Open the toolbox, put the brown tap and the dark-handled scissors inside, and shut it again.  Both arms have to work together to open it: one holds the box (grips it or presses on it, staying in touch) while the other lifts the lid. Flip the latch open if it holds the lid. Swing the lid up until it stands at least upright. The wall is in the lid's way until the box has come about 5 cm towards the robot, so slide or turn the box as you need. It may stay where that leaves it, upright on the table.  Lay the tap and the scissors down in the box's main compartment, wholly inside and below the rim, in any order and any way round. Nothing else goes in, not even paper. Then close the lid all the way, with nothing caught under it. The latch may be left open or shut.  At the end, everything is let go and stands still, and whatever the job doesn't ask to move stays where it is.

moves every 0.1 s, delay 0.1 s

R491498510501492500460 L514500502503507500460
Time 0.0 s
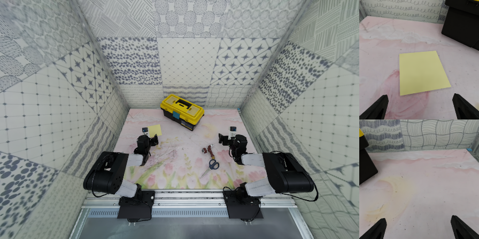C551 R589680362495541591600502504088 L443684363496545589599493508088

R482495519503485501460 L527499504507513499460
R474493528504478501471 L538499506510518499460
R471489533506475501492 L545497506512522499460
R469486533507473501500 L546492507515523499461
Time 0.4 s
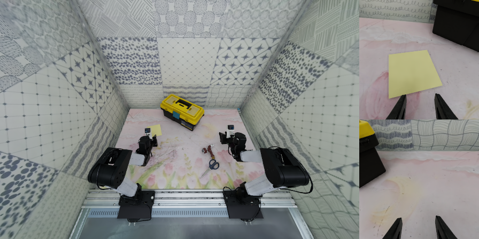C551 R585680367484541590599503517043 L450686364505542591600492498028

R467486531507472501500 L547487508517524499481
R466487529506472501500 L548486507517524499500
R466490527505472501500 L549484508518524499500
R466493526504472501500 L549482509519524498500
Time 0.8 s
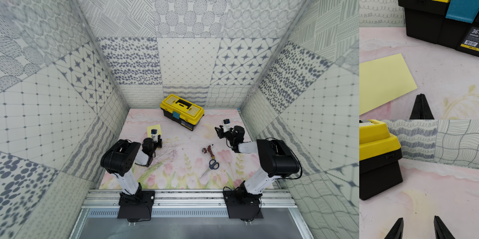C551 R576676378461535585591502541041 L463688365526534591597492476000

R467495525503472502500 L549480510519525498500
R476499514502479501500 L535481507516518499500
R478499511501480501500 L533482505515517499500
R480500509501481501500 L531485503513516499500
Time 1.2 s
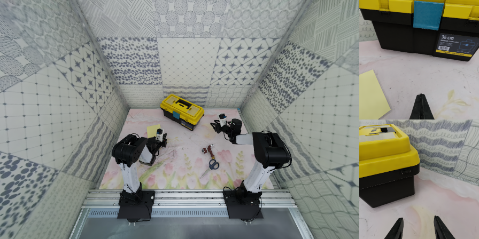C551 R568674387442531575579501561041 L475686368544522587590494456000

R480499514501482501500 L532490503512516499500
R486501509500487501500 L524492501509513500500
R487503505500488501500 L516493499507509500500
R488503504499489501500 L509493499505505500500
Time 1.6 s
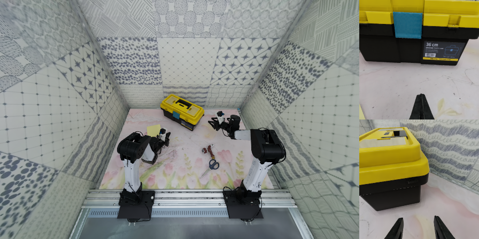C551 R564672391432529567570499571041 L482685369554515583584496446000

R488502506500489501500 L507495499504504500500
R489502506500490501500 L506496499503503501500
R490502505500491501500 L506497500503503501500
R490503505499492501500 L505498500502502500500
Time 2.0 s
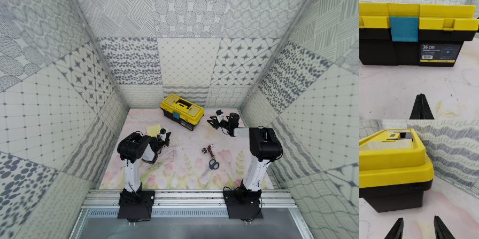C551 R562672394426528562564499577041 L483683369556513582582498444000

R490503505499492501500 L503499500
R492503504499493501500
R493504501499494501500
R494505499498495501500
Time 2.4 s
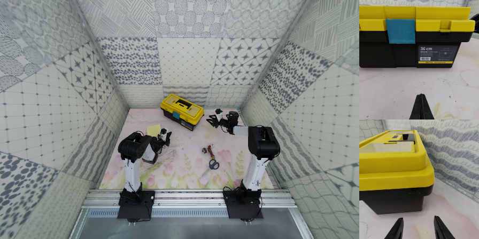C551 R561671396423527558560498580041 L484683369558511581582499442000

R495504499498496501500
R495504500499497501500
R496503500
R497504499
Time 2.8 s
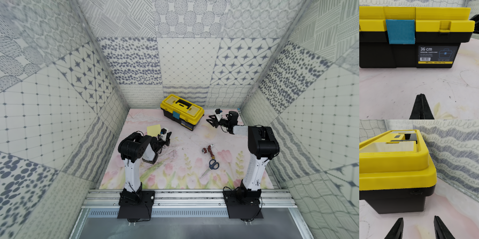C551 R560672396422527557559499581041 L484683369558511581582499442000

R497501500
R498499500
R498499500
hold
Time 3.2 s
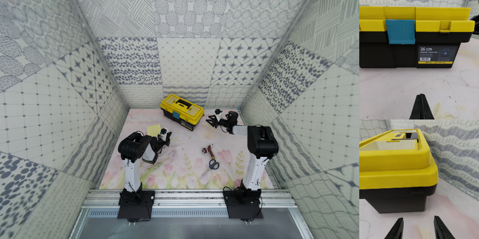C551 R560673396421527555557500582041 L484683369558511581582499442000

hold
hold
hold
hold
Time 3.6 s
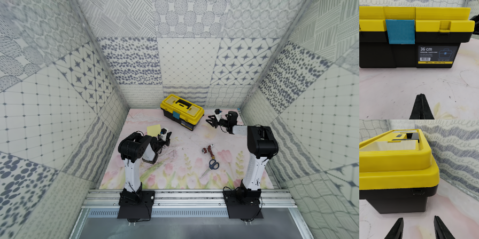C551 R559672396421527555557500582041 L484683369558511581582499442000

hold
R494497505
R489494509500499500500
R486492512
R488493512499499499500
R492497509
R495501508497502499500
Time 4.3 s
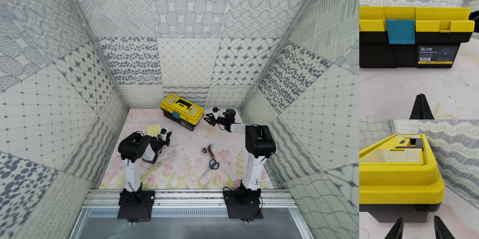C551 R554669398419525553554497584041 L484683369558511581582499442000

R496504507497502500500
R496505507497502500500
R496503508498502500500
R495501508498503500500
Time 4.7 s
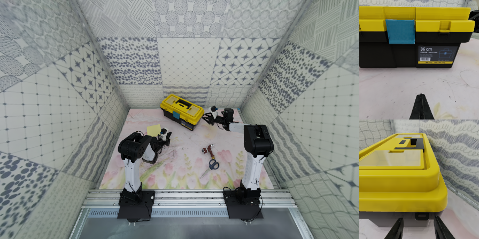C551 R552670400419526552553498585041 L484683369558511581582499442000

R497500507498503500500
R500500506498503500500
R500500505
R500500504
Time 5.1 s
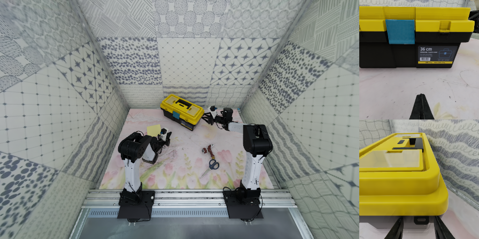C551 R551670401419527552554499584041 L484683369558511581582499442000

R500500504
R500500504499502500460
R499500503499501500460
R498500501499500500482
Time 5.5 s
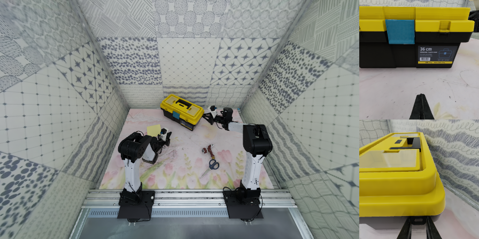C551 R552670402420527553555499583019 L484683369558511581582499442000

R499500501499500500482
R499500500499500500482
hold
hold
